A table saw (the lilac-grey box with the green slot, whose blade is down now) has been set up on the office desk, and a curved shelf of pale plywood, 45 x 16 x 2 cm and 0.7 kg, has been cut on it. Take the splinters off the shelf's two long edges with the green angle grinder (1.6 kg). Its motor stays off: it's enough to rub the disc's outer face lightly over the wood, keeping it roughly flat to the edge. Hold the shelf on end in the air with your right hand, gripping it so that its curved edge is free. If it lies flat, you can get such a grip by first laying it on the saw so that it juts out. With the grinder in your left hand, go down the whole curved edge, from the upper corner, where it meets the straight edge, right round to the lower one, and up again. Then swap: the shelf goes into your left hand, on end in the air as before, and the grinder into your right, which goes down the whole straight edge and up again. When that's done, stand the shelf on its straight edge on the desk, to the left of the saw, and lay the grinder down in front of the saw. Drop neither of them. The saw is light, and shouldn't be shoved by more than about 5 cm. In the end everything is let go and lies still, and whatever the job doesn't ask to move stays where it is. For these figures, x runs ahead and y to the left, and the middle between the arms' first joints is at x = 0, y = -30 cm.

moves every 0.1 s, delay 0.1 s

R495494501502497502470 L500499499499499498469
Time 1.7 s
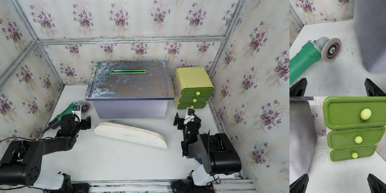C550 R563693375510521597599502489096 L405698376492546588599512503097

R491489502505495504470 L499499497498498495469
R483475502510490508484 L500491496497497492485
R475461503515485511500 L501481496498497489500
R468443500521480514500 L509469497498500487500
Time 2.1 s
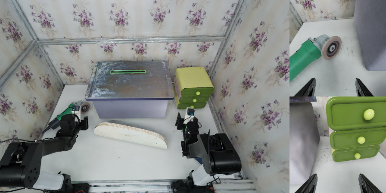C550 R561691375505519598600505493067 L405698375492548587600508505066

R462431497525476515500 L516462497498503486500
R460425492526474515500 L531466493494510487500
R460423489525473515500 L544473488490515489500
R461423486524472514500 L557485481484522492500
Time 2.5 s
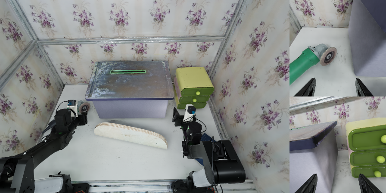C550 R552675375484499599597518516067 L410684375500546589600497501066

R462423484523471513500 L565493476480526495500
R462428481520470511500 L566496472479529499500
R462434478517469509500 L565496469480531503500
R462440475514468507500 L562493469483533508500
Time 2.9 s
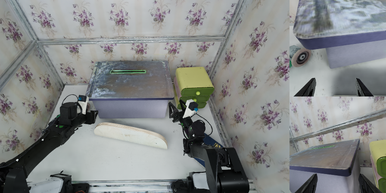C550 R541656372461476589586524544067 L430678371525557578597491476066

R463446473511467505500 L559491470485535512500
R464452470508467503500 L554491472488536516500
R465456467506467502500 L549491473491537519500
R467460464505468500500 L544495473494539522500
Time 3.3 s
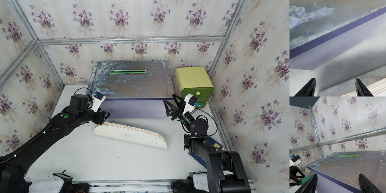C550 R530642365438465570567523571067 L450671366542567560583497445066

R468463463504468498500 L540497473495540523500
R471467461503469495500 L536501473496540524500
R473469459503470494500 L533502472497541524500
R476472456503472492500 L529506470497541524500
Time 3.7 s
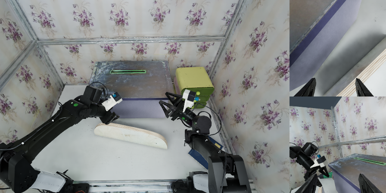C550 R522631357420464548544519588067 L465668361547578542556511418066

R478475455504473490500 L525509469497542524500
R482478455505476488500 L521513470496541523500
R484480456506477487500 L518516471496540523500
R488483461506482488500 L513518474495534521500
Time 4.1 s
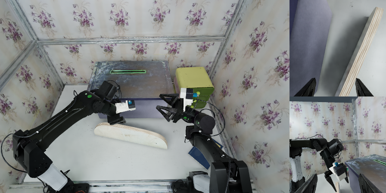C550 R516624345408470524522511597067 L476669356543587524515519403066

R491485466506485490500 L509519477495529518500
R495489476504491493500 L504515483495519514500
R497490484503494496500 L501511489496512509500
R498492491501497498500 L498506492497507506500
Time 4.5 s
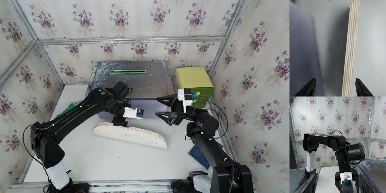C550 R513620337403478510509503600067 L483673352536593511486517402066

R499492494 L497503493497504504500
R499493496 L497502494497502504500
R499493497 L497502494497502503500
R500493498 L497503494497501503500
